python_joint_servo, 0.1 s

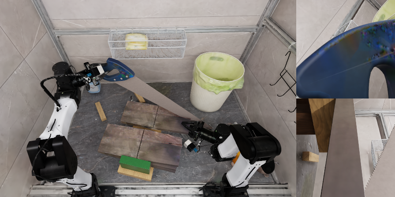R joints 6 100 12 89 -55 -90, 293 -136 149, 48 88 0, 1 -1 100, 19. L joints 10 88 77 17 67 44, 426 220 426, 54 -84 4, -53 -38 -76, 27. Camera -134 34 876, 64 1 -77, 0 -100 -2
right.servo_j([0.106, 1.746, 0.205, 1.545, -0.959, -1.565])
right.gripper.move(0.019)
left.servo_j([0.175, 1.537, 1.344, 0.299, 1.162, 0.766])
left.gripper.move(0.027)

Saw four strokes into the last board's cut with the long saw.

right.servo_j([0.106, 1.746, 0.205, 1.545, -0.959, -1.567])
right.gripper.move(0.000)
left.servo_j([0.341, 1.694, 1.653, 0.165, 1.374, 0.710])
left.gripper.move(0.000)
